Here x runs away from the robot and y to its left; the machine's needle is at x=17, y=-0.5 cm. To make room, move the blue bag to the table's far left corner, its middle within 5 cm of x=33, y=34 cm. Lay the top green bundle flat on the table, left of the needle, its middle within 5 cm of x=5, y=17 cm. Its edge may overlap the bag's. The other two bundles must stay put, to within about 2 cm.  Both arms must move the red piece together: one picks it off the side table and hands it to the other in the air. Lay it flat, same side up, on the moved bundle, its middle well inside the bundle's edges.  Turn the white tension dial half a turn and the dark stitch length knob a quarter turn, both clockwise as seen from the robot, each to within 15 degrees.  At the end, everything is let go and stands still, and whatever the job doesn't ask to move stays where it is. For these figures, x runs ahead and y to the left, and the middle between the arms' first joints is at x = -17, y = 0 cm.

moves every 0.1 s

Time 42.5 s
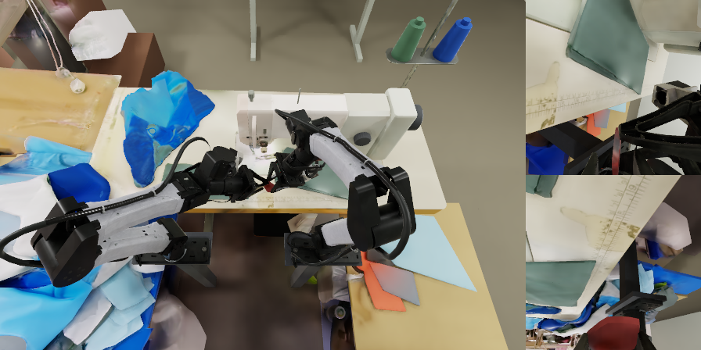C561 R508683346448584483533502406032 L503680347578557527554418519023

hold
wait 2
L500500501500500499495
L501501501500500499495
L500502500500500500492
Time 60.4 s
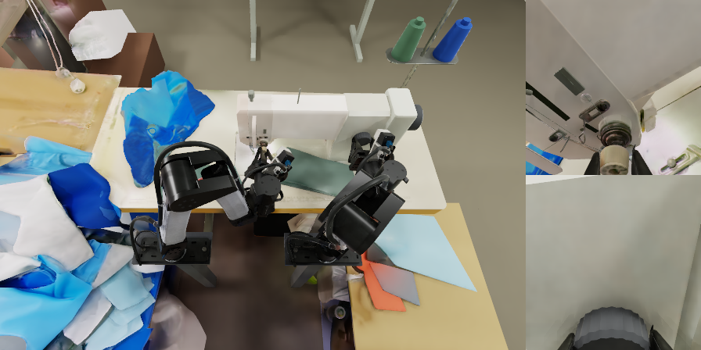C561 R577670381498509600599516501050 L504678375498505600574567498020

R500499500501506540490 L502499498502503578490
R500499500501506541490 L502499498502503578490
R500499500501506541490 L502500498501503579490
R500500500501506537490 L502500498501503570490
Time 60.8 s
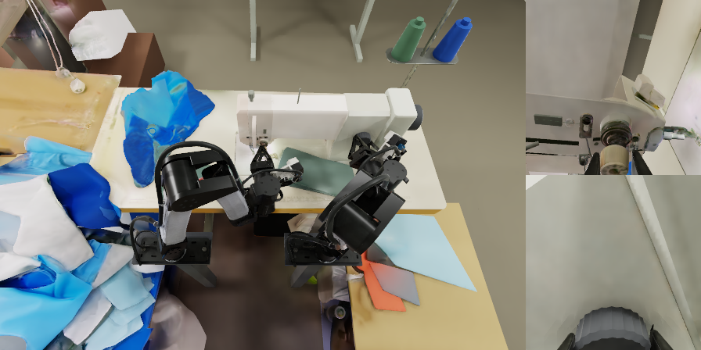C561 R577670381498509600586551497050 L503678375497504600508600497020

R500500500501506532490 L502501498501503561490
R500500500501505522490 L502501498500503541490
R500499500500505514490 L503502498500502524490
R500499500500504508490 L503502498500502512490
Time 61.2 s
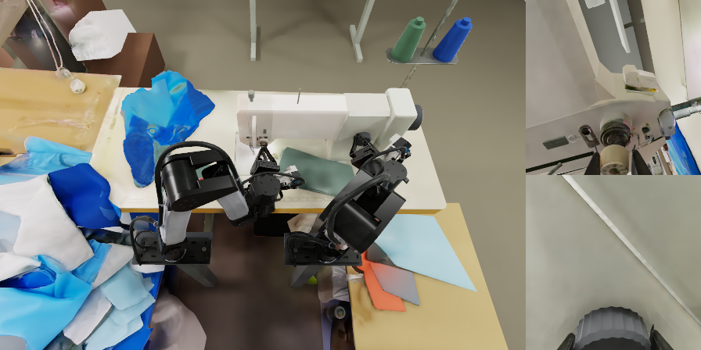C561 R577671381497509600574567496050 L503678375497503600469595496020

R500499500501504504490 L502502498500502506490
R500499500501504503490 L502502498499501503490
R500500500501504502490 L502503498
R500499500501504501490 L502502498
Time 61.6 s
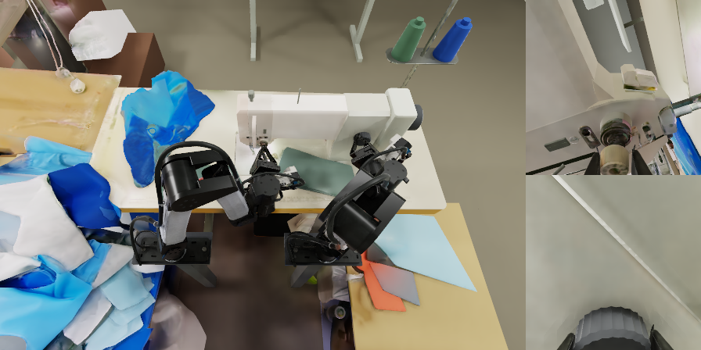C561 R577671381497509600572569496050 L503678375497503600465594496020

R500500500500504501490 L502502499
R500500500500504501538 L501501499500501500524
R500500501501504500538 L500500500500501500524
R500500500501504500530 L500501500499501501519
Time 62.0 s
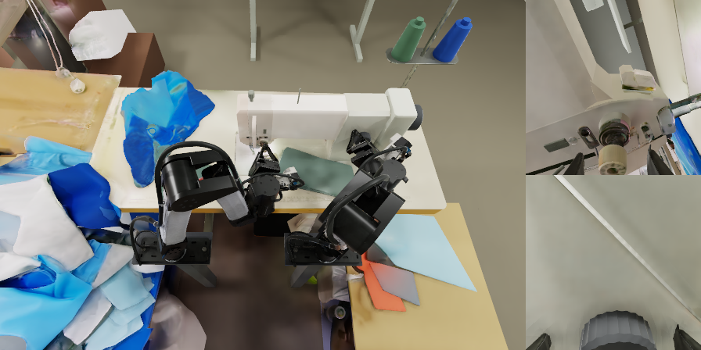C561 R577670382498508600572569496086 L503678375497503600464593496043

R501504499499503501500
R500507497498503501500 L500498499
R500506495498502501500 L500496498
R500505492498502501500 L500495494500500497500
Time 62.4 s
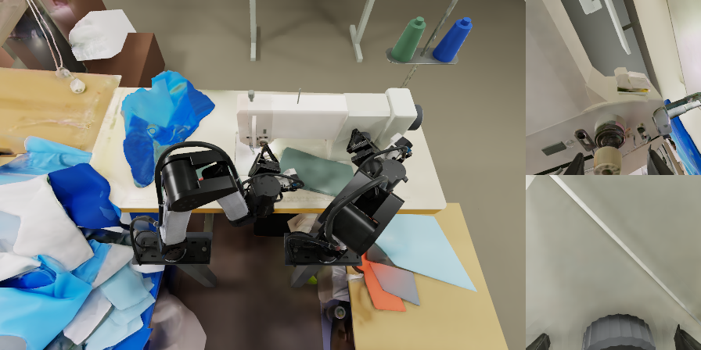C561 R577669382499507600572569496087 L503680374498504600462592496043

R499505489497502501500 L499494491500500496500
R498504485496501500500 L499493488500499495500
R499504482496501500500 L497491487500498494500
R498502482495500498500 L496491486499497494500
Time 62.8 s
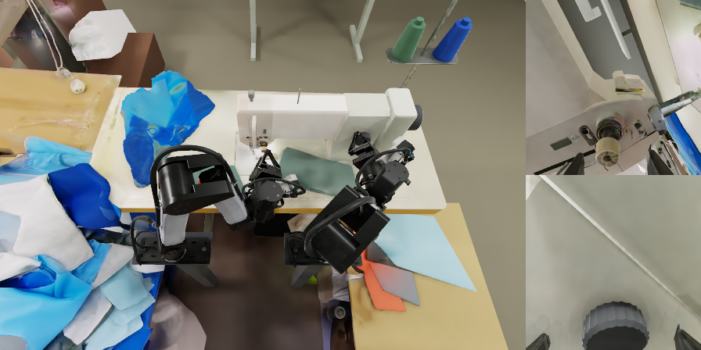C561 R578669378501512599569572490087 L505680370502506600458591495043

R496503483494499497500 L494491487498496493500
R497499486495498495500 L494489489499496491500
R499494492499498493500 L495488494500495488500
R501491494499498493500 L496489494500496489500
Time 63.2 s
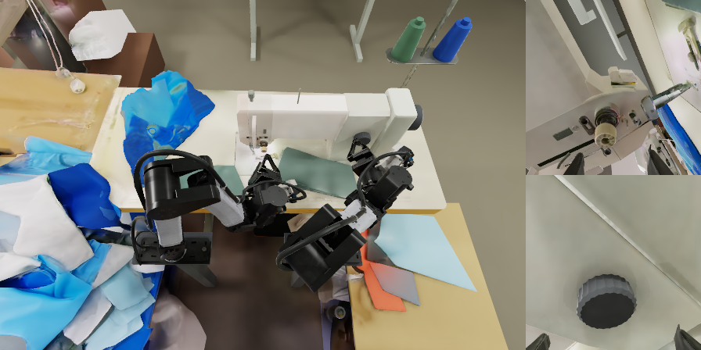C561 R577671373501520598568572485087 L504680366501510600456590492043

R501493494496498495500 L496489494499496490500
R502492492496498494500 L498487493499496490500
R502489493497498493500 L500485493499496488500
R502490495498498493500 L503483496501496486500
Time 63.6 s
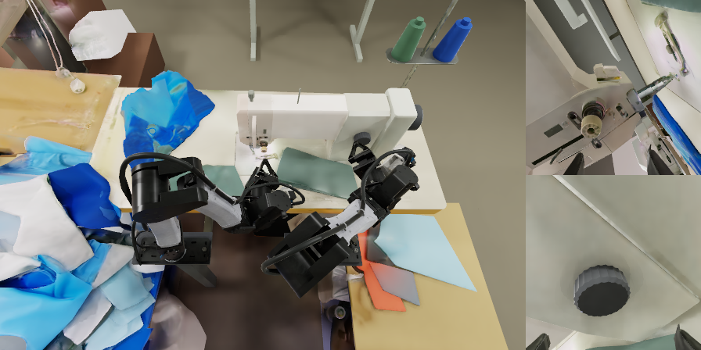C561 R576671370501527596567572480087 L502682363501514599453587488043

R501491498500498493500 L505481499503496484500
R502492500501498493500 L504482502503496487500
R502494500501498495500 L503483502503496489500
R502495500501499496500 L503484502503496490500
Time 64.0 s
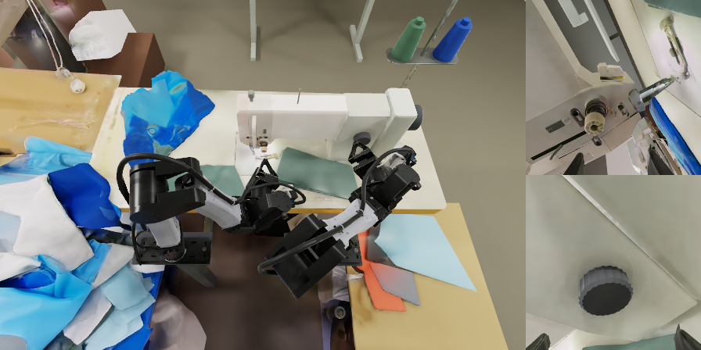C561 R577670370501527596570569480087 L502681363501514599457590488043

R501495500501499497500 L503484502503496491500
R501497500 L503486502502497492500
R501497500 L501491501501498495500
L500496500
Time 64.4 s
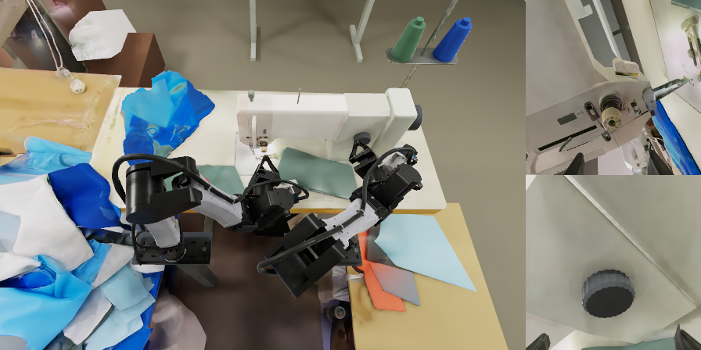C561 R577669370500526597571568481087 L503677363499512599465593489043

hold
hold
hold
hold
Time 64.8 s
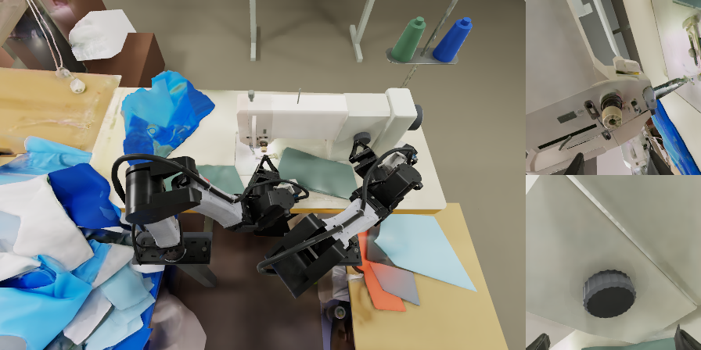C561 R577669370500526597572567482087 L503677363498512599465593488043

hold
hold
hold
hold
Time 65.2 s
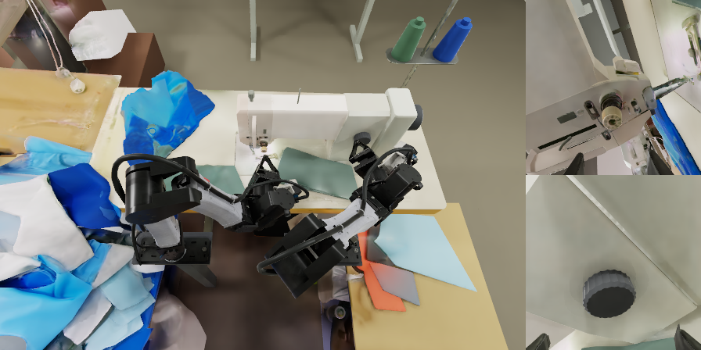C561 R577669370500526597571567482087 L503677363498512599465593488043

hold
hold
hold
hold
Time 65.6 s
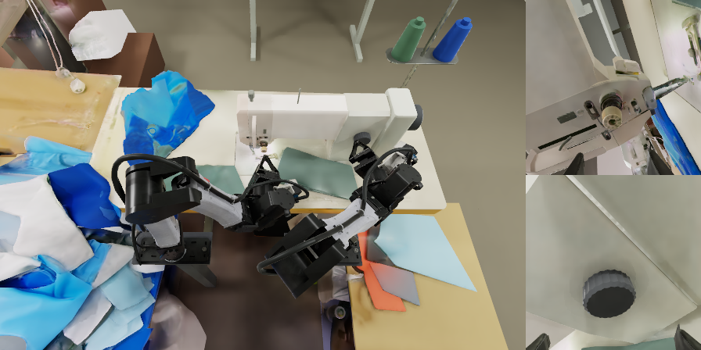C561 R577669370500526597571568482087 L503677363498512599465593488043

hold
hold
